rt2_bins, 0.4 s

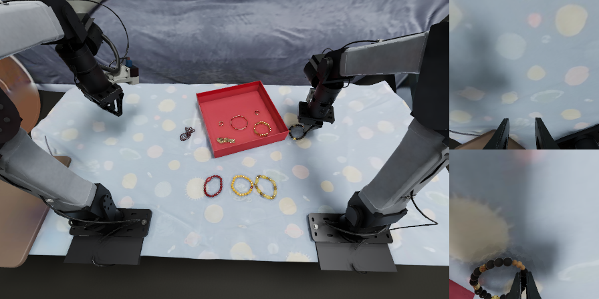R 308 -255 18, -5 -1 -100, -20 -98 2, 7. L 290 338 120, -3 0 -100, -57 -82 1, 30. Camera -80 9 548, 50 1 -87, 2 -100 0

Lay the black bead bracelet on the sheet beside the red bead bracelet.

0 124 127 170 129 128 128 255 128 128 128 128 128 128 172
